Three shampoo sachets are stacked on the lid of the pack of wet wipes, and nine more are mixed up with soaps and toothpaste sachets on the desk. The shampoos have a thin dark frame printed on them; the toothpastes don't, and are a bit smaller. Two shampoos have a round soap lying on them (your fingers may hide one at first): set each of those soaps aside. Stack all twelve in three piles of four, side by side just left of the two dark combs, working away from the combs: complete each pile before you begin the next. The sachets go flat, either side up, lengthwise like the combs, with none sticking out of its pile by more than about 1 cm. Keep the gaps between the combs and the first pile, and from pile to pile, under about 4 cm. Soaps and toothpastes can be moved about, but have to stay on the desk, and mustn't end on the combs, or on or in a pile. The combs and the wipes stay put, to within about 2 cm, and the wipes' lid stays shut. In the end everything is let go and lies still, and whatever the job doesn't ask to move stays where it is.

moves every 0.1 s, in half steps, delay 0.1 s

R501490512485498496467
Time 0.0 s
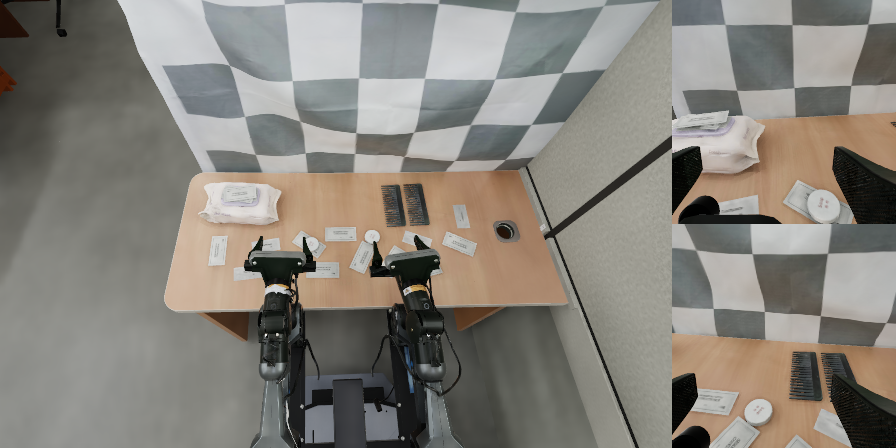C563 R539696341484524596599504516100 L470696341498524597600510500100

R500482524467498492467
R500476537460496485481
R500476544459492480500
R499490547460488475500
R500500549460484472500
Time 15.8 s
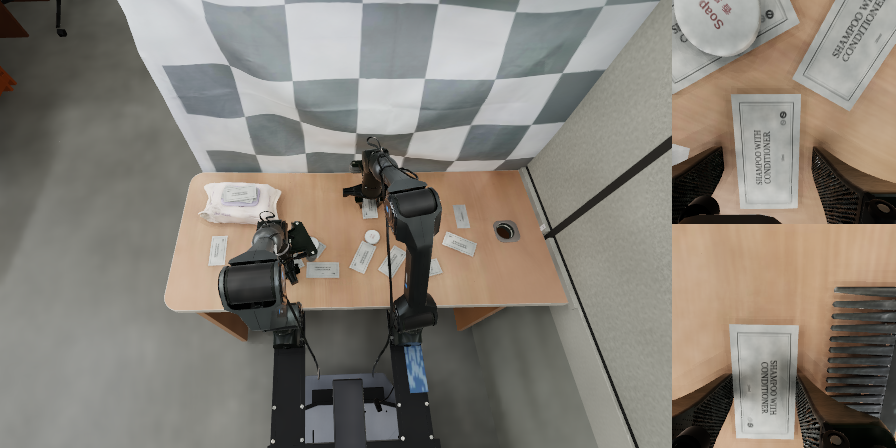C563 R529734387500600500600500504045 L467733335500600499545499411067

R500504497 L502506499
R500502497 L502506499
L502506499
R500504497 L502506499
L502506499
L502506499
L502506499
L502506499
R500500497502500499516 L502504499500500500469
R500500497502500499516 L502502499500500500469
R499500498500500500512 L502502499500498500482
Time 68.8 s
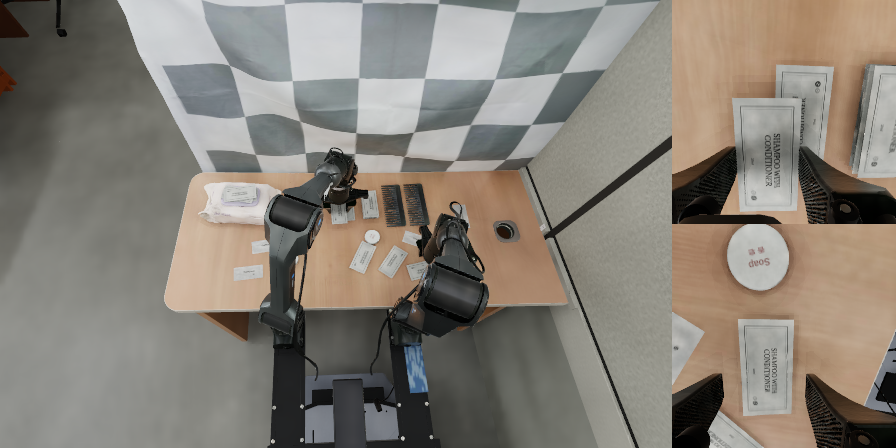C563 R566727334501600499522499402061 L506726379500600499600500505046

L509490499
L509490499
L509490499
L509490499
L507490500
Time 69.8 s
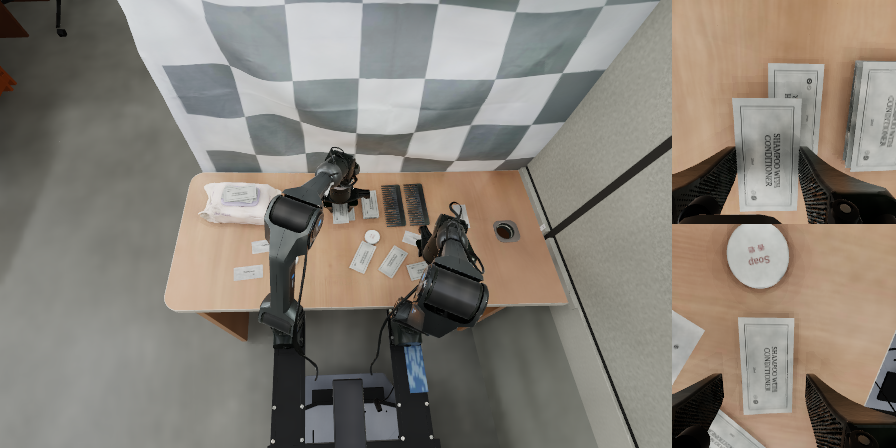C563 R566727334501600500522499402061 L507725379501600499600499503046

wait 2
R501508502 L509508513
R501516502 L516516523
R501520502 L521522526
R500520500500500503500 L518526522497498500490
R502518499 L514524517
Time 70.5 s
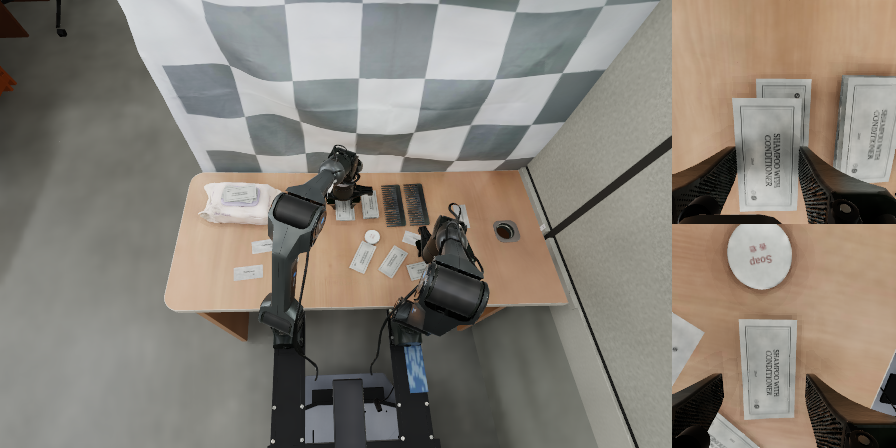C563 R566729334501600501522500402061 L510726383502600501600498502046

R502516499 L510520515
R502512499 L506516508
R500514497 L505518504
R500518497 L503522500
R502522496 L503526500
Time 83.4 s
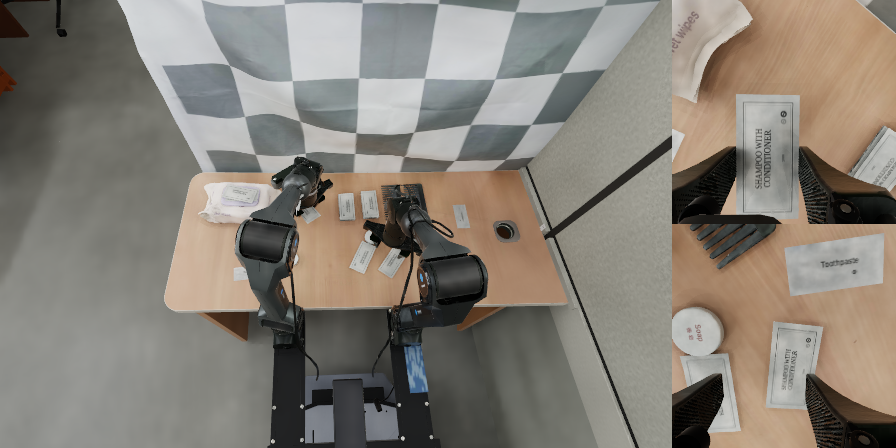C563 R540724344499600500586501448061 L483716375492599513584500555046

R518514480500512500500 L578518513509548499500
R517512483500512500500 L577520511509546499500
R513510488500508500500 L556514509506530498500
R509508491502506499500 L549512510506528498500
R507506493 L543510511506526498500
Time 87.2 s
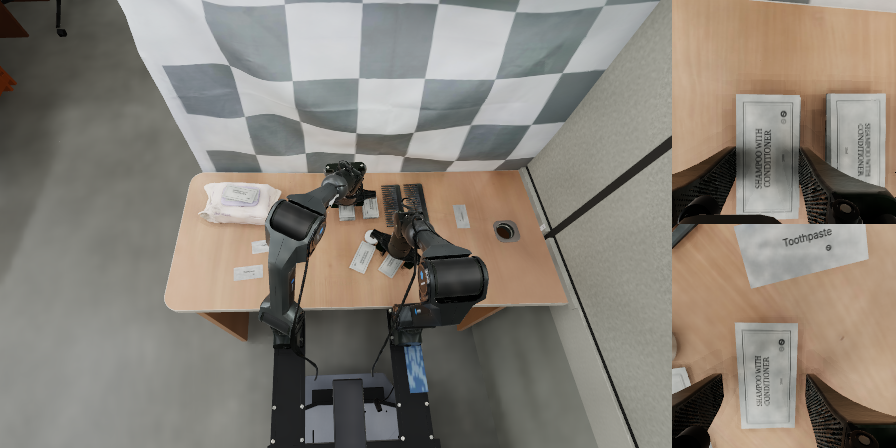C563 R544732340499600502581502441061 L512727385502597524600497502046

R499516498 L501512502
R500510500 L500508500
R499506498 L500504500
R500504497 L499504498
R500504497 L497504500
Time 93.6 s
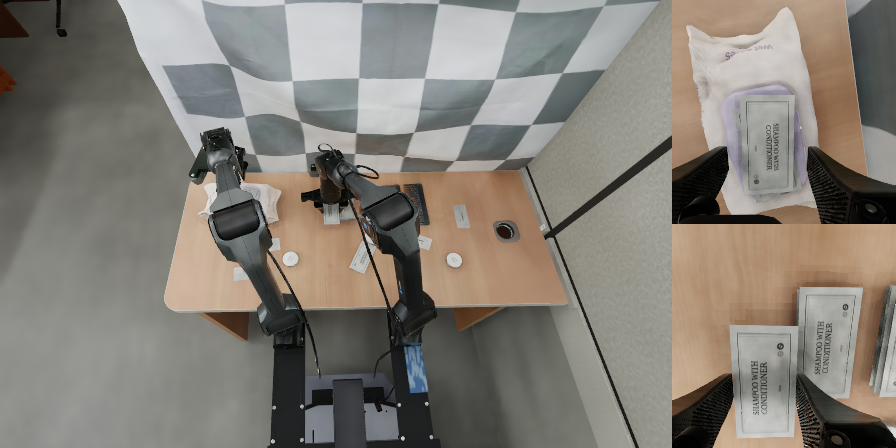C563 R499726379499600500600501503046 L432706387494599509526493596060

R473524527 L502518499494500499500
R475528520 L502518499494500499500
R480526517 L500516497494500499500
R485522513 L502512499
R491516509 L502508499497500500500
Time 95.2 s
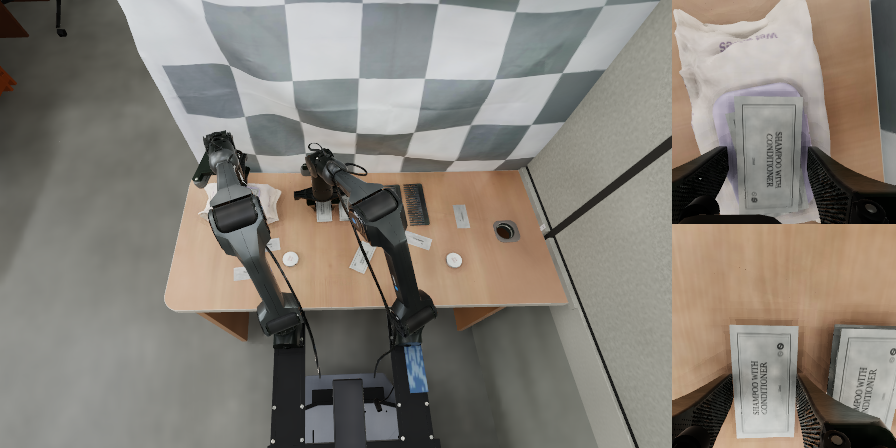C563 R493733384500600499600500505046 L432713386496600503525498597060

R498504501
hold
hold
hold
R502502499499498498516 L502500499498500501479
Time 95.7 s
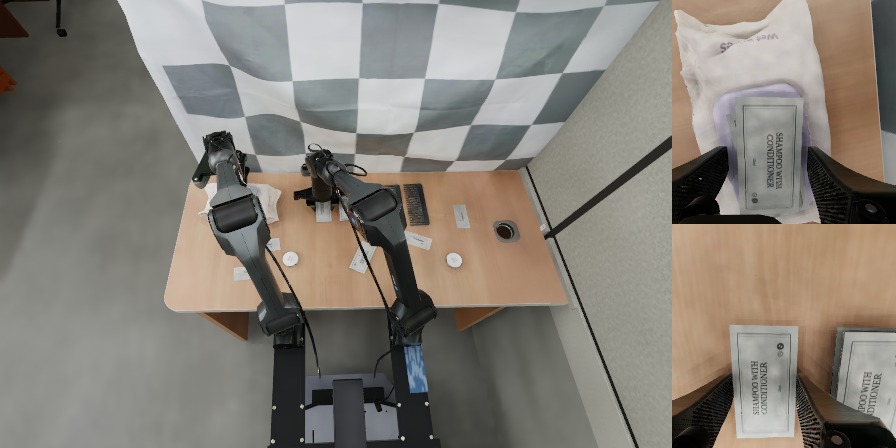C563 R492734384500600499600500504046 L432713386496600503525498597060

R502502499499498498516 L502500499498500501479
R502500499499498498511 L502500499500500500489
L503500500500500500494
L501500502500502500494
L501498502500500500494
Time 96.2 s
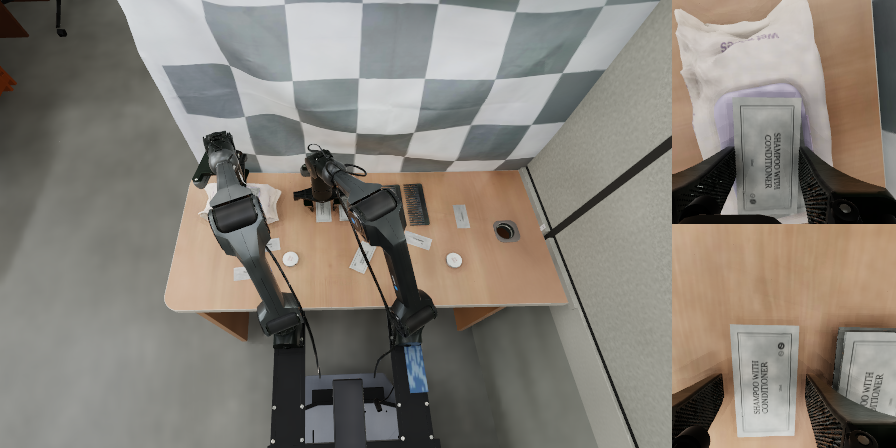C563 R492734384500600499600500505060 L432713386496600503525498597046

L501500502500500500504
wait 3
R504478495500504500500 L503474500507508503500
R507456490500508500500 L506452501512516506500
R521442470500514500500 L526456499508528504500
R532434455501520502500 L548472495503536500500
R537444449501522502500 L555492490497534500500
R546468437499524498500 L562500487494536499500
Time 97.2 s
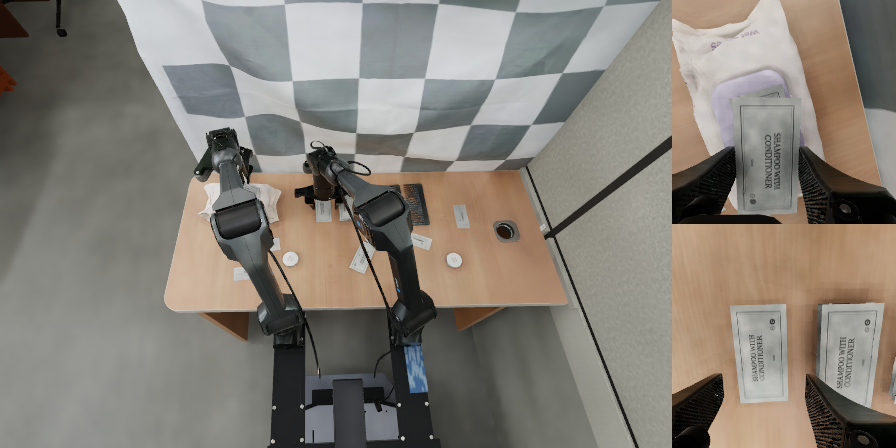C563 R495725379499600500600501497060 L438707386495600507540496591046

R552486431499526498500 L565502488494536499500
R549496438500524500500 L559500490496534498500
R550498442503524500500 L563500489496536498500
R550498442504524502500 L568500488496540498500
R542498455504520502500 L556500489496532498500
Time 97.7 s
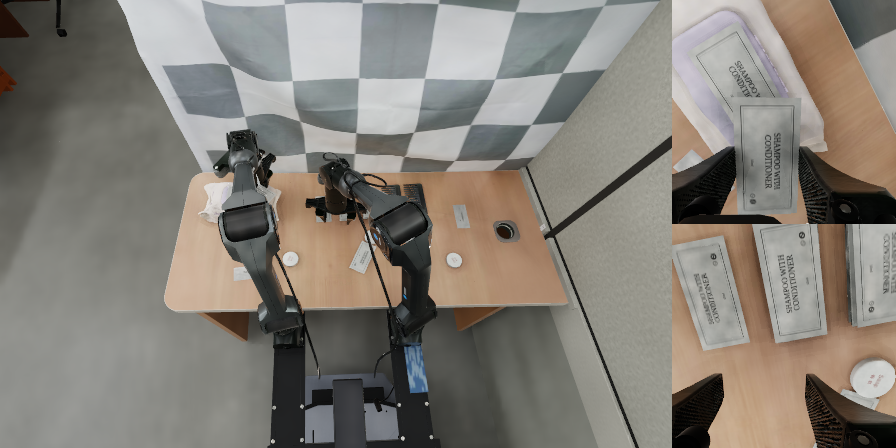C563 R504723366501600498599499484060 L449708385497600505559498581046

R542498453504520502500 L563502489498534497500
R544498449504522502500 L571504489499540498500
R550502442503524500500 L582506488499546498500
R548508443503524500500 L587510487500550497500
R543514450503522500500 L585514491503548498500
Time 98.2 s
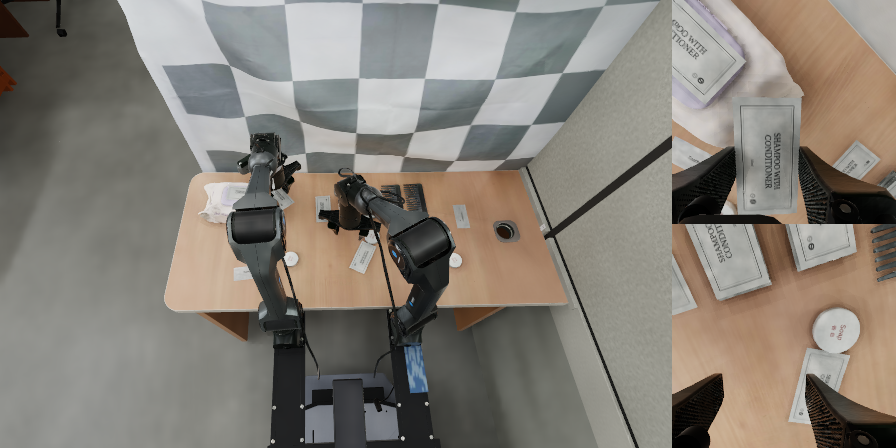C563 R513723353501600498595499470060 L466710381499600501581500558046

R539518455504520502500 L581518493506548498500
R535520463504518502500 L575530495506548498500
R530520469503516500500 L569538497506546498500
R519514482503510500500 L544530500504532499500
R515510487503508500500 L538530502504528499500
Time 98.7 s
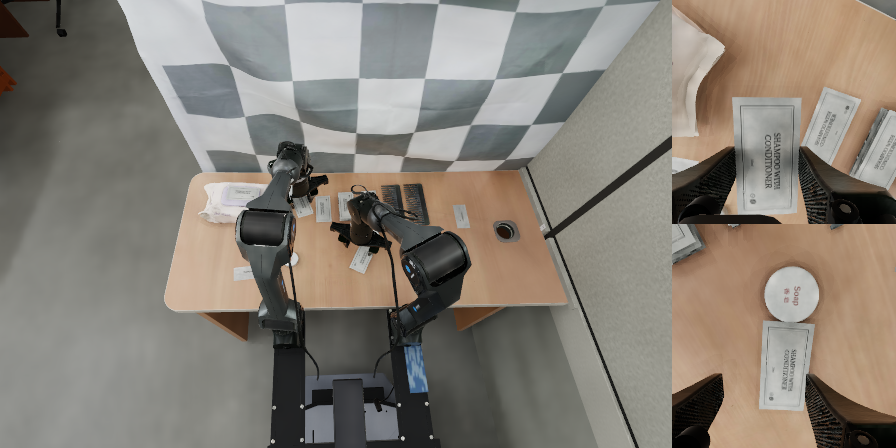C563 R519726346501600498592499461060 L479715379500600503595499532046

R513510491504508502500 L536532502503526498500
R515510490503508500500 L536534499503526498500
R511508492503506500500 L527526500502520499500
R508506494 L523522501502516499500
R508504497 L521520502502514499500
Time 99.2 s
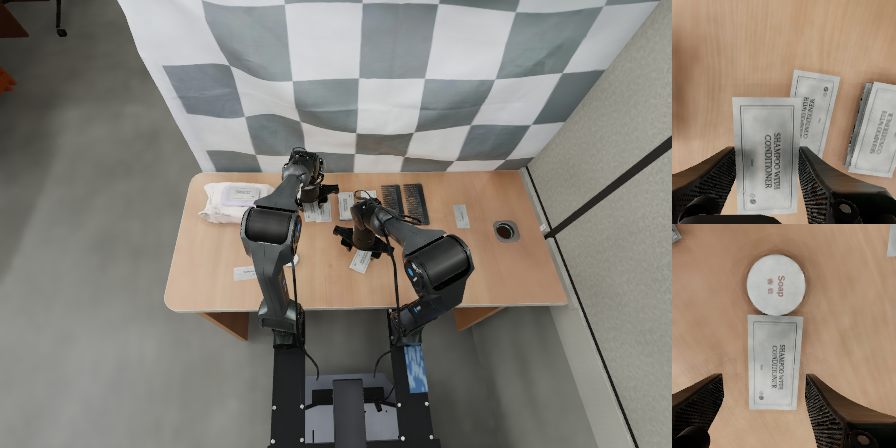C563 R521727344501600499591499458060 L485720378501600503599499517046

R508502497 L520518500502514499500
R508502497 L517518500502514499500
R506504498 L516516501502512499500
R506504498503504500500 L516518501502512499500
R508504497 L517518500502510499500
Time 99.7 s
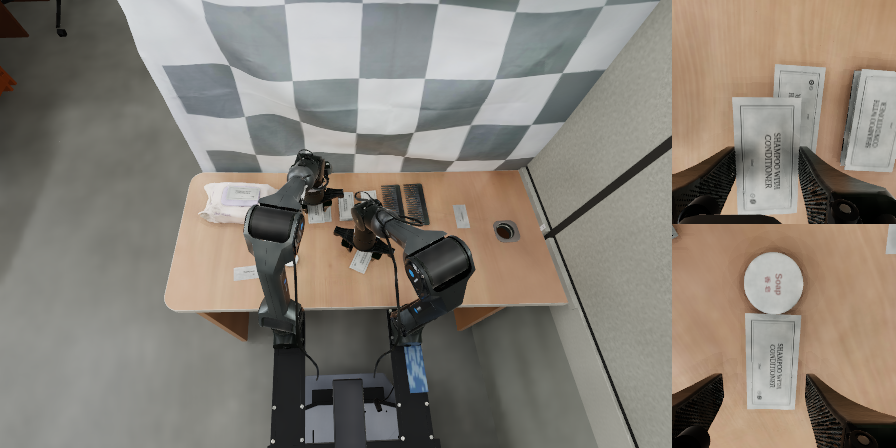C563 R521727343500600499591499458060 L489723378501600504600499508046

R508504497 L513514501502508499500
R506502498 L508508501
R506502501 L504506502
R504500502 L504504502
L502504503
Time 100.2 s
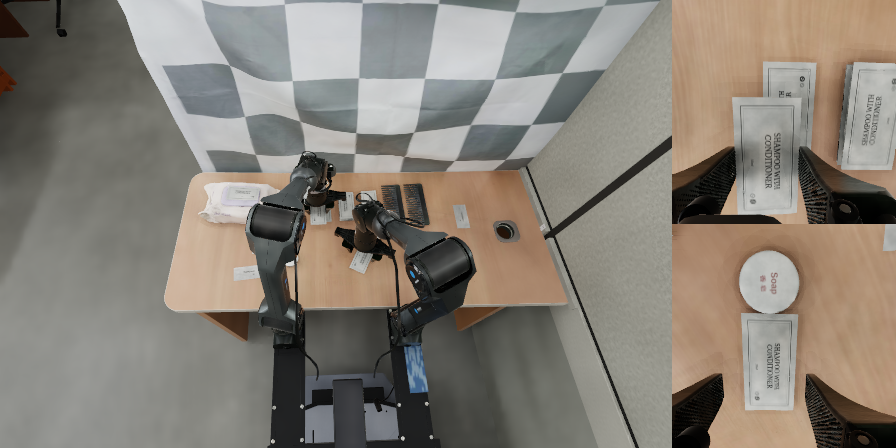C563 R521728343500600500590500456060 L490724377501600504600499505046

L501504502
L501504502
hold
hold
hold
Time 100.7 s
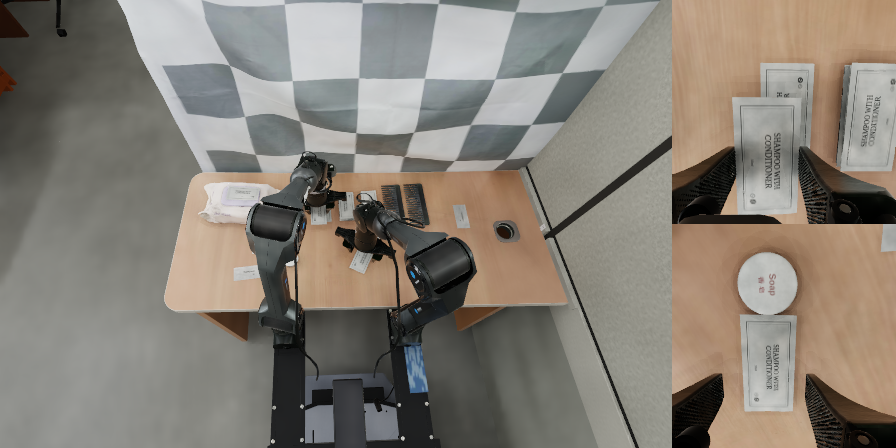C563 R522728343500600500590500456060 L491725378501600504600498504046

hold
R501510502 L507510513
R501516502 L512516523
R501520502 L515518531502500499500
R501522502 L516512533
R503520500 L515506531
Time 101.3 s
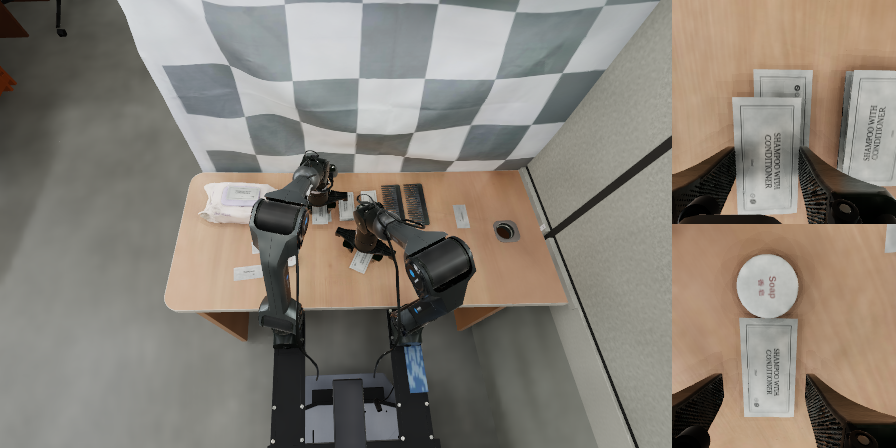C563 R522729343500600501590501456060 L492728380501600503600499503046

R503518500 L513504525
R502518499 L511506519
R502520499 L508508514
R500522500 L507510513
R500522500 L507508513
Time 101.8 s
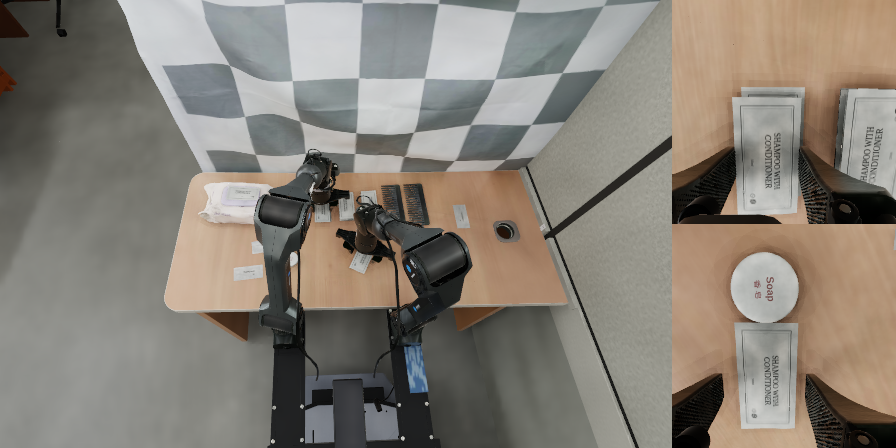C563 R522733344500600501589501455060 L493731383502600503600498503046

R500516497 L505502511
R500510497 L506498508
R500508497 L505498507
R500506497 L505498507
R500506497 L503498505
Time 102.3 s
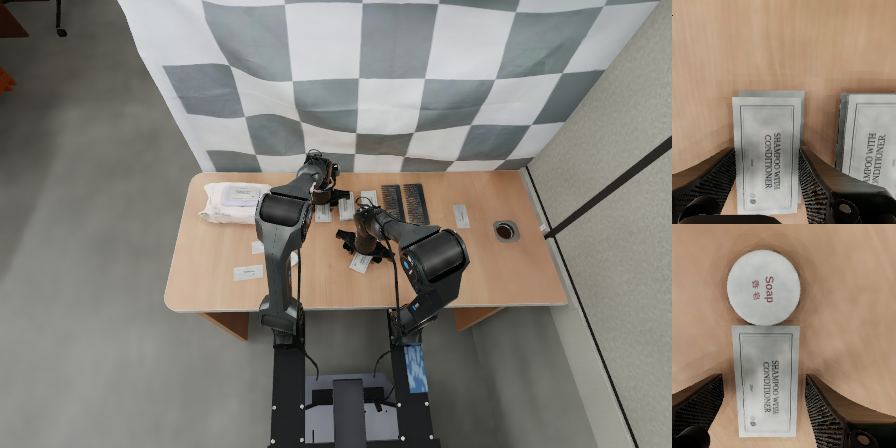C563 R522734344500600502589501455060 L493732383502600504600498503046

R500506497 L503498505
R500504497 L503498505
L502498503
hold
hold
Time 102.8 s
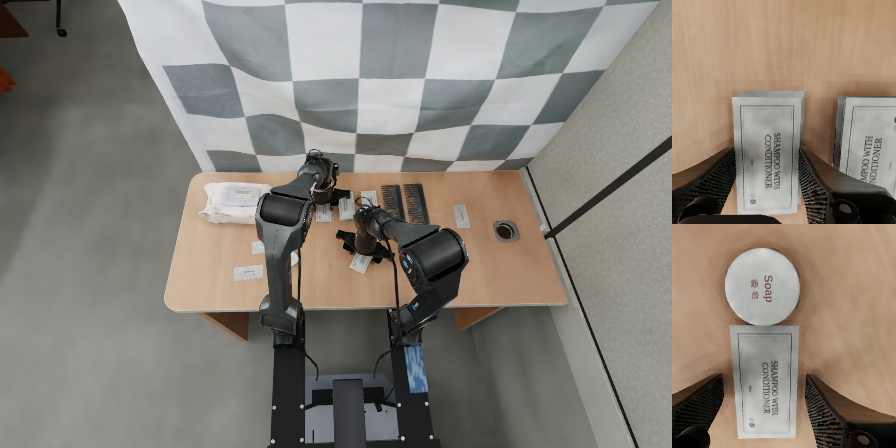C563 R522734344500600501589501455060 L494732384502600504600498503046

hold
R499502498497500500476 L501498502502500499515
R499502498497500500475 L501498502502500499515
R500500500498500501486 L500498500500500500510
R500500500498500501491
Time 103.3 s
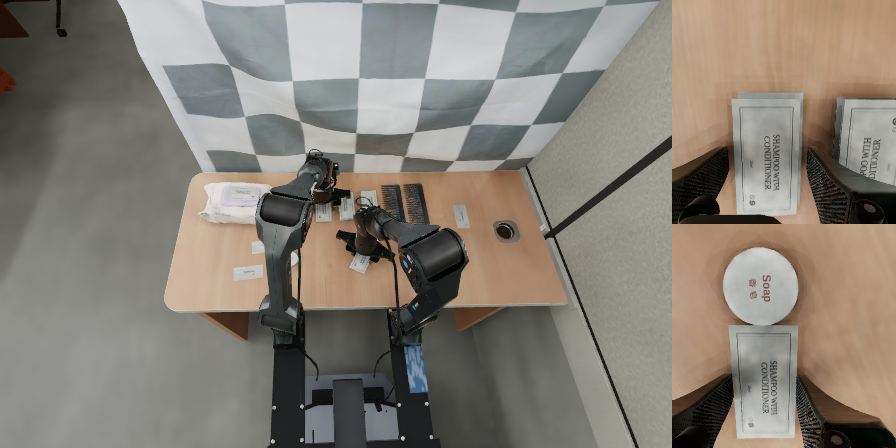C563 R522734344500600501589500455046 L494732384502600505600498503059

R500500500500500500491
R499500498500500500491
R497492500 L494476499500492500500
R498484501 L487454499500484500500
R497474502498498501490 L466444500500470503500
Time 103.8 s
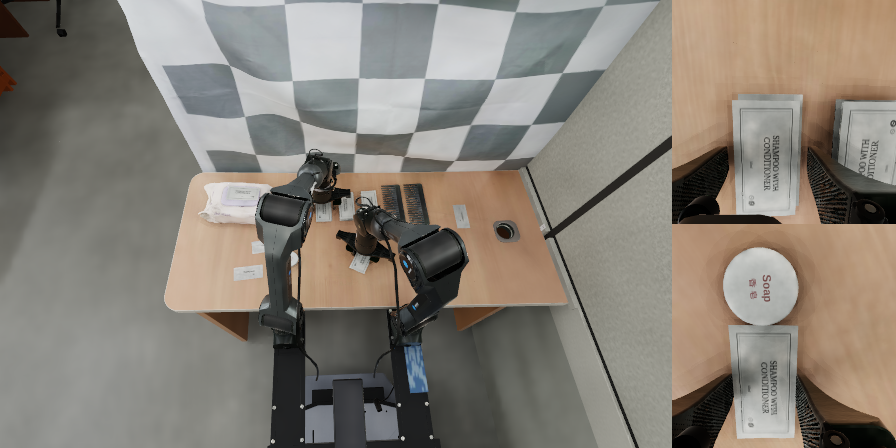C563 R522734344500600501589500455046 L494730385502600506600497506060

R493466507500494500490 L444442498498458504500
R487458517500490500490 L427452498498450504500
R482454523501488502490 L419458497498448504500
R476454532501482502490 L417460498499448506500
R471454538501480502490 L417460498499448506500
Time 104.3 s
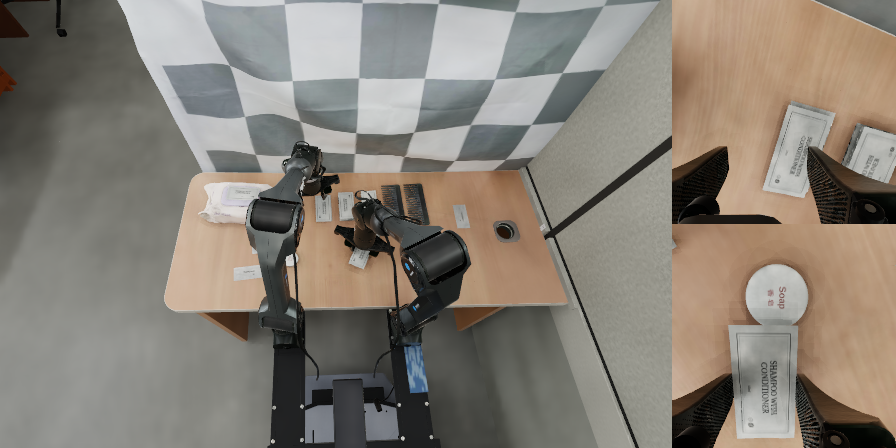C563 R521729346500600501591500459045 L484721386500600506594498534060

R466458542500478500490 L416462496499450506500
R466466542497480500490 L416464496501450504500
R463478541497478500490 L416468496502450506500
R463488544497478500490 L416470496502450506500
R461492545499478498490 L415472494502450506500
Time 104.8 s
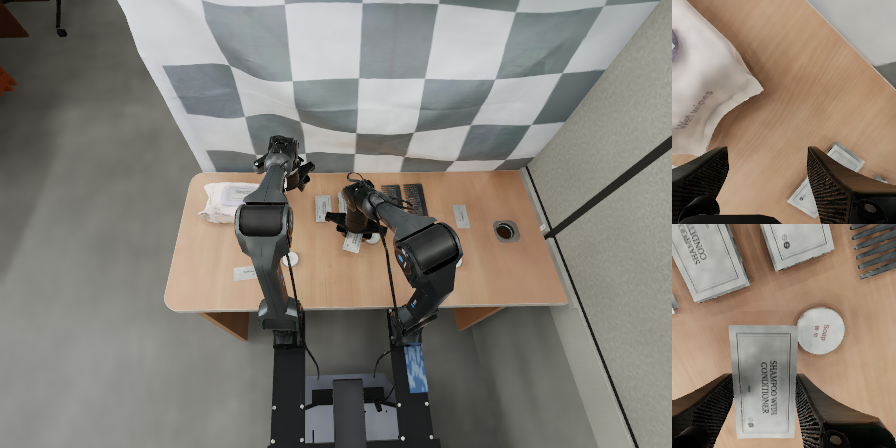C563 R515723356499600501596501471045 L469715387496600506576499565060

R459494546500480500490 L415474494502450506500
R459494546500480500490 L415474494502450506500
R462494547500478500490 L415476494502450506500
R462496547497478500490 L415478494502452506500
R461496545497478500490 L417482493502452506500
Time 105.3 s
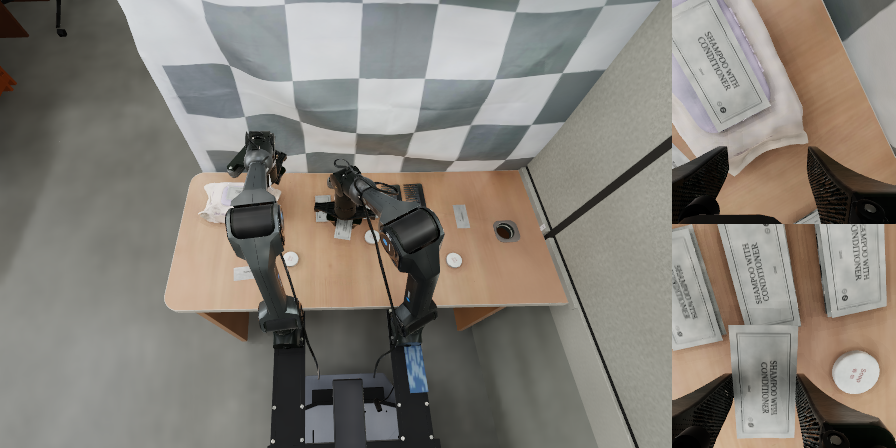C563 R507724367499600501599501485045 L452709388491599507546498589060

R472496530499484498490 L441490493500468503500
R473496524500486500490 L447496491498470504500
R475498523500486500490 L450500492498474504500
R474498526500486500490 L450502492498472504500
R481496518500490500490 L460502492498480504500
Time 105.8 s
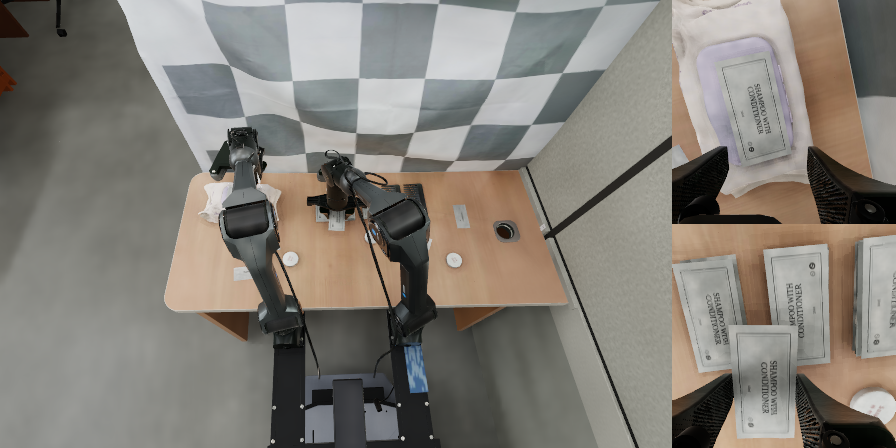C563 R503725373499600501600501494045 L443707388489599508528496596060

R483496514498490501490 L464502491498482504500
R484496512498492501490 L468502493497484502500
R484496512500492500490 L470500492497486502500
R484496512500492500490 L470502492497486502500
R484496512500492500490 L471502491497486502500
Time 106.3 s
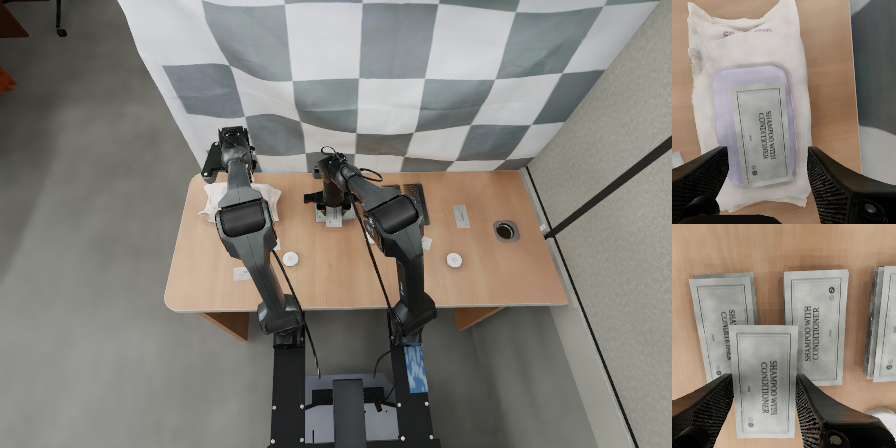C563 R500727377499600500600501499045 L436707388487599507516495599060

R484496512498492501490 L471502491498486504500
R485494510500492500490 L474502491498488504500
R487492507500494500490 L480502492497492502500
R490492503 L484502492497496502500
R492490499 L487502492
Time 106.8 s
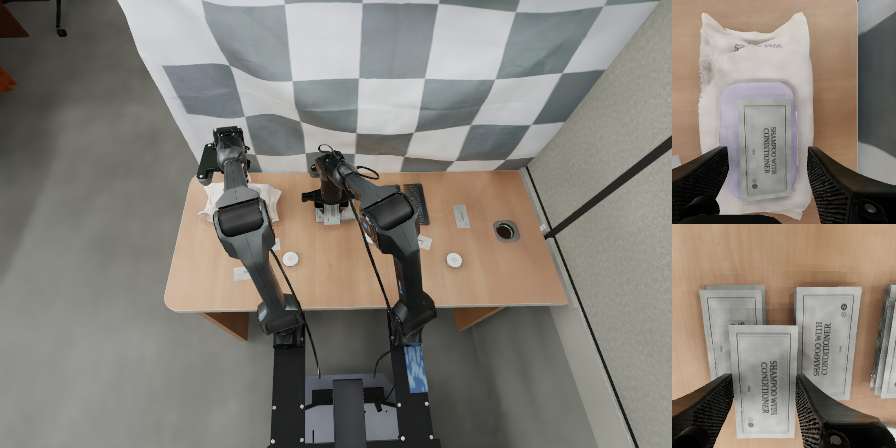C563 R499727379499600500600501502045 L434707388486599507510494599060

R492490499 L490502493
R493490497 L490502493
R494490499 L490502493
R494492499 L493502493
R496494501 L495502493
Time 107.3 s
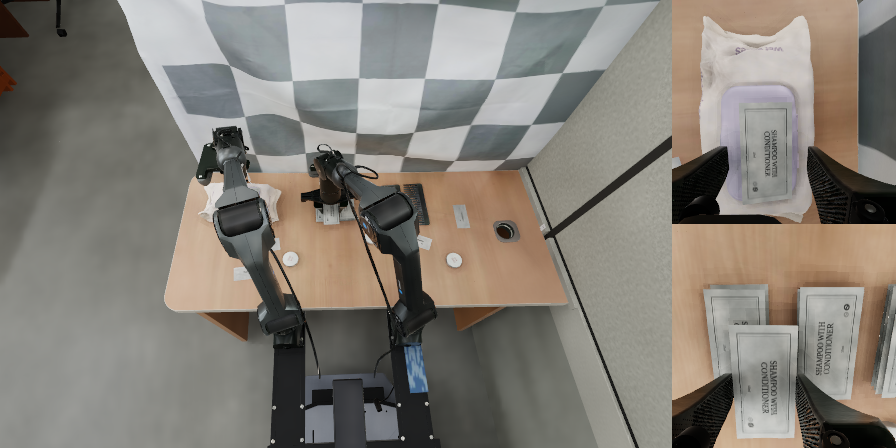C563 R498727378500600500600500503045 L433707388485599506510495599060

R497496500 L498502497
hold
hold
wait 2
R489506513 L506508501495502506500
R482510523 L510516500491506511500
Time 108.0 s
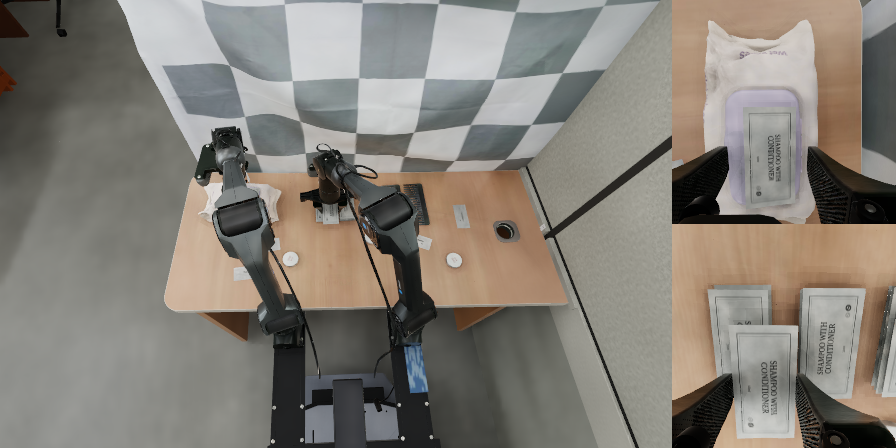C563 R498726379500600500600500503045 L432708387484599505509496600060

R477514526 L513518501489508513500
R479516522 L514518500489508513500
R484516519 L512518499490506510500
R488514514 L510516497491504509500
R493510510 L508510497495502506500
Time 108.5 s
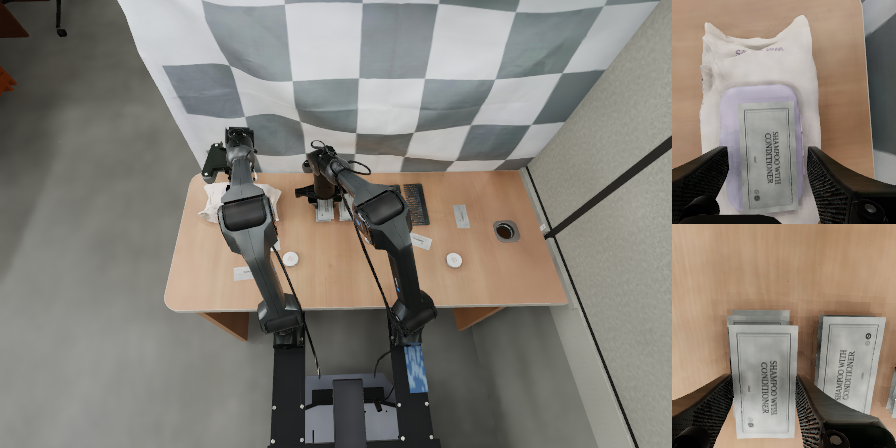C563 R494728383499600501600501504045 L434710388477597501513503599060

R496512505 L507512495494502502500
R497514502 L507516495
R497516502 L507520495494500499500
R495516503 L507520495494500499500
R495512503 L506514498
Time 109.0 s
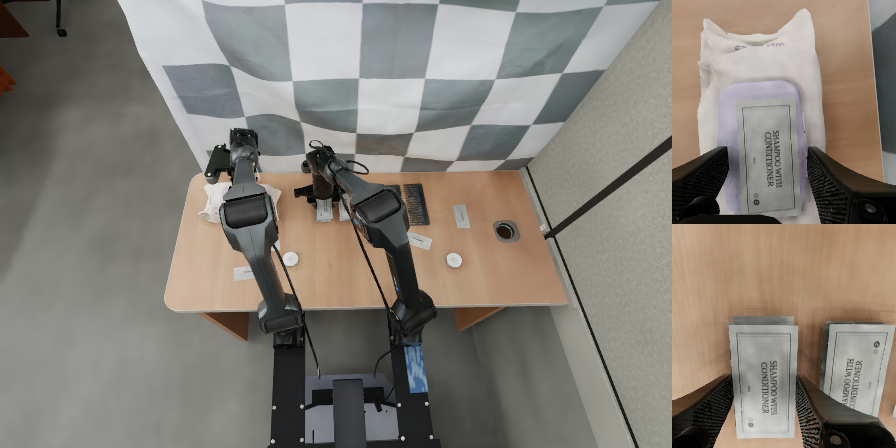C563 R493730384500600500600500505045 L434713388476597498513506599060

R497508502 L506508498
R497506502 L504506499
R498506504 L504504499
R500506503 L504504499
R500504503 L504504499
R497504502 L504502499
R497504502 L504502499
R500502503 L504502499
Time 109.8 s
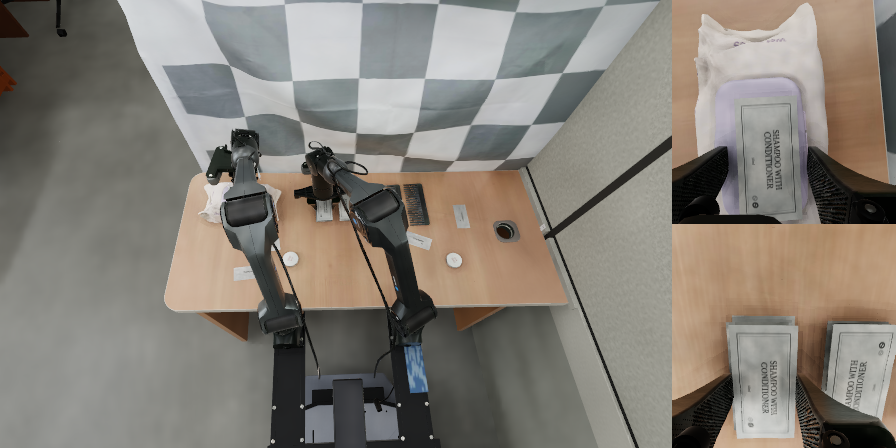C563 R493731384500600499600500504045 L434714388476597497514507599060

hold
hold
hold
R500498500500500500516 L502502499499502498479
R500498500500500500516 L502502499499502498479
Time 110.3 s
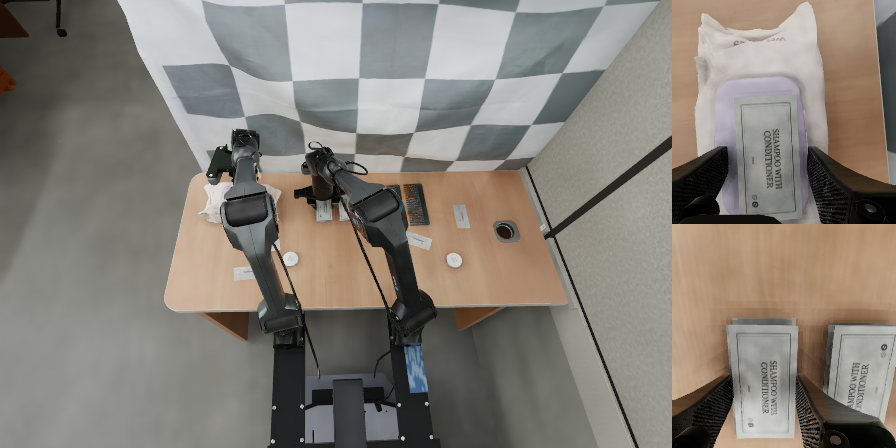C563 R493732384500600499600500504047 L435714388475597497514507599055

R500500500498500501512 L500502497497500500489
L499500498499500498493
L499500498499500498493
L499500498499500498493
hold
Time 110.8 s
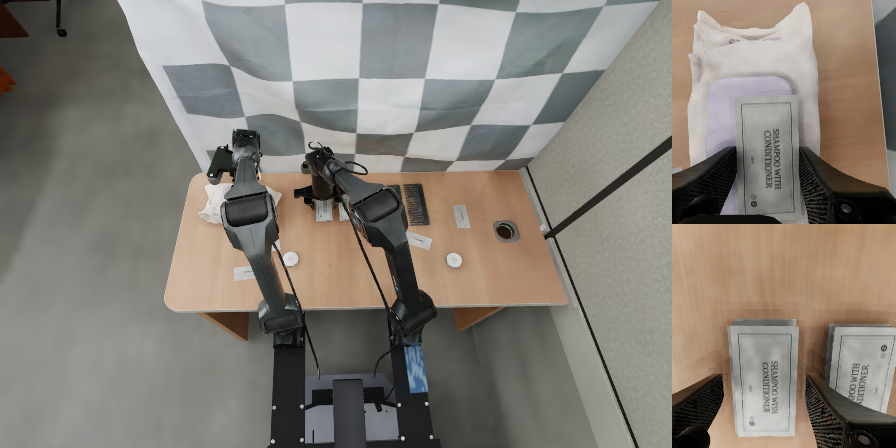C563 R493731384500600500600500504061 L435714388475597497515507599046

hold
hold
hold
L499500498498498501504
hold
R507476495 L509488496500508500490
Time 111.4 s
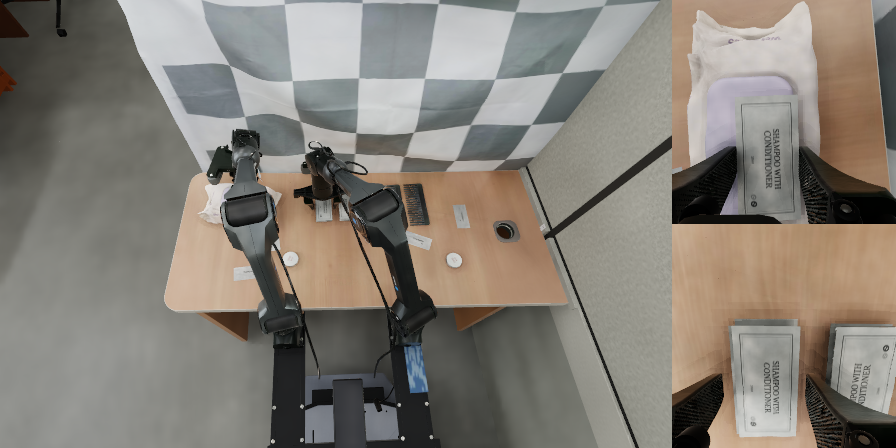C563 R493732384500600499600500504061 L435714388476597497515507599046

R514454492 L518476494502516499490
R538448478 L531480492500526497504
R557450467 L544484493499532496500
R570462457 L549490497499534496500
R577476453 L550494498500536497500
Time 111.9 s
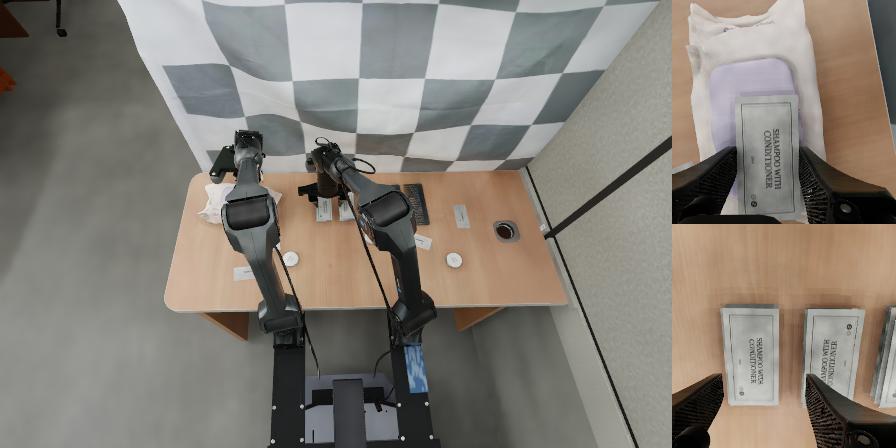C563 R498724381499600500600501504061 L439713386478598497527509596046

R578482451 L550494501503536498500
R575484457 L550494504506536498500
R573486458504500499500 L550494508510538497500
R575486457 L551496510512540496500
R570486460 L550496511512538496500
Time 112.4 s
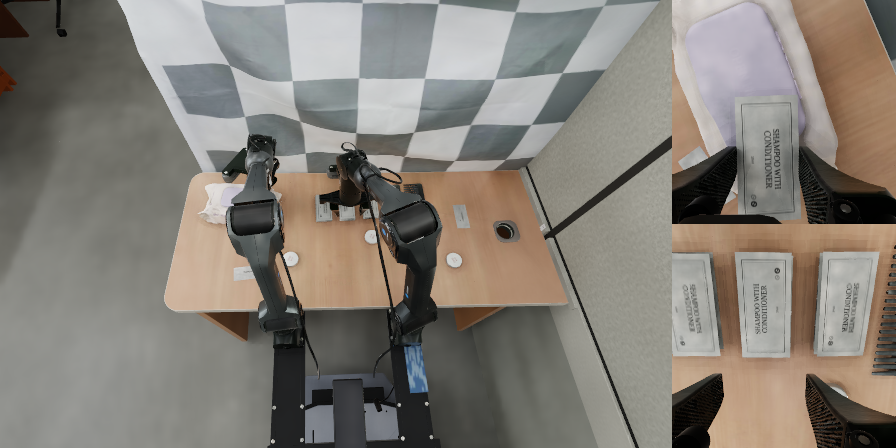C563 R515719370499600498600501503061 L450714382481598498551511586046

R571486459 L553498512510538497500
R576486458 L556500509510540497500
R568490461 L551502510510536497500
R570490460500500497500 L553502509510538497500
R571488459 L557504508510540497500
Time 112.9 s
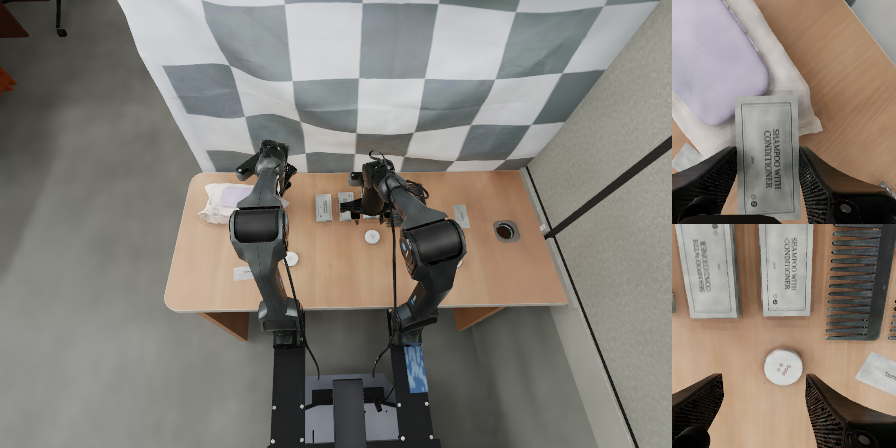C563 R527716363498600499600502502061 L458714381483598503568509573046

R563490465 L552504507510536497500
R567490460 L556504506510538497500
R572490453 L557498511514542500500
R560494460 L549496514514534500500
R561494459 L554498513516538498500
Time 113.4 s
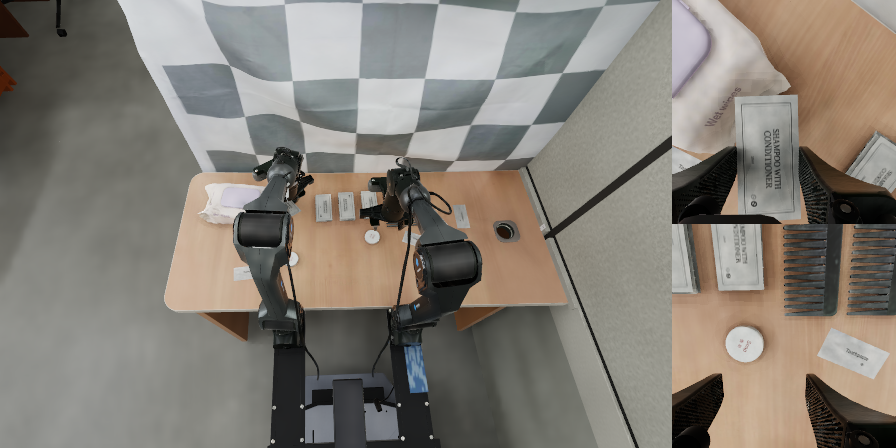C563 R539714357497600501600503501061 L468717379486599506584509554046

R568492454 L558500513516542498500
R573490448 L567506511516550498500
R572492449 L567508511516550498500
R548496461 L549504514516536498500
R540498467 L547502513516532498500
